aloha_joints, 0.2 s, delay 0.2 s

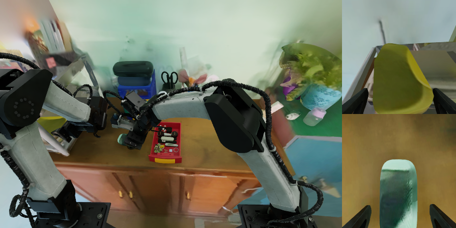R joints 57 134 103 -32 -10 -20, 276 170 33, 9 47 -88, 98 -18 0, 80. L joints -2 107 42 0 -78 -64, 308 466 90, 12 98 -19, 99 -12 -1, 92. Camera -90 1 564, 70 2 -72, 2 -100 -1
[-0.031, 1.869, 0.740, 0.000, -1.365, -1.110, 0.98, 0.997, 2.347, 1.805, -0.566, -0.178, -0.350, 0.86]

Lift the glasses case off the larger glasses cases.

[-0.031, 1.867, 0.740, 0.000, -1.363, -1.110, 0.99, 0.997, 2.352, 1.774, -0.560, -0.174, -0.342, 0.85]
